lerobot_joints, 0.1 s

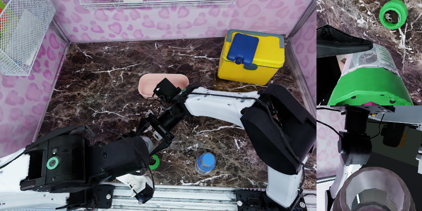R joints 47 116 74 -33 -79 96, 143 90 149, -68 71 -18, -69 -71 -15, 66. L joints -75 64 63 -71 -21 72, 114 108 202, 41 -18 -89, -51 77 -39, 68. Camera -4 -8 699, 46 9 -88, 4 -100 -8
{"right_j1.pos": 46.9, "right_j2.pos": 115.5, "right_j3.pos": 74.1, "right_j4.pos": -32.9, "right_j5.pos": -79.1, "right_j6.pos": 96.2, "right_grip.pos": 71, "left_j1.pos": -75.4, "left_j2.pos": 63.5, "left_j3.pos": 62.7, "left_j4.pos": -71.1, "left_j5.pos": -20.9, "left_j6.pos": 71.8, "left_grip.pos": 73}

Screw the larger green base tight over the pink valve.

{"right_j1.pos": 47.1, "right_j2.pos": 116.2, "right_j3.pos": 75.1, "right_j4.pos": -35.5, "right_j5.pos": -79.8, "right_j6.pos": 94.1, "right_grip.pos": 26, "left_j1.pos": -75.3, "left_j2.pos": 63.4, "left_j3.pos": 61.3, "left_j4.pos": -70.2, "left_j5.pos": -21.2, "left_j6.pos": 93.7, "left_grip.pos": 29}
